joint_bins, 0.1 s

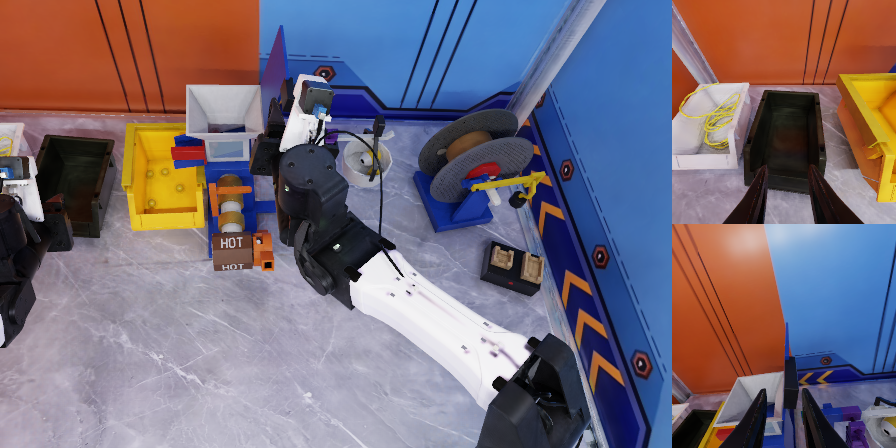R joints 39 101 82 18 35 12, 474 -44 346, 100 7 -1, 6 -98 -20, 31. L joints 1 91 47 18 -2 0, 460 315 141, 90 4 -44, 4 -100 -2, 36. Camera 6 2 847, 50 -16 -85, -9 -99 14

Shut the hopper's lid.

127 129 129 128 127 128 85 128 128 128 128 128 128 97
